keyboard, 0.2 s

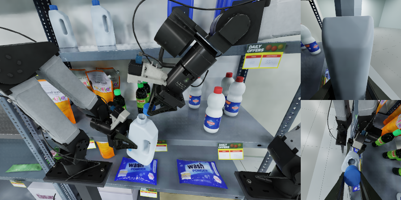R -7 179 310, -62 76 17, 5 -18 98, 33. L -59 321 336, 89 17 -41, -43 7 -90, 51. Camera 420, -2 45 90, 100 5 0

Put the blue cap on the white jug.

R> a4 f1 w1 x33 L> x40
